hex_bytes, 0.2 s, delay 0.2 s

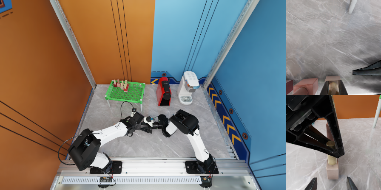R -23 857 396, -99 12 1, 1 4 100, 41. L -67 826 405, 4 83 56, 100 1 -7, 14. Camera 892, 0 77 64, 100 1 0

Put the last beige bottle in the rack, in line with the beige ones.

8008008008008008008EB80D80B7E87ED7E7815FFF
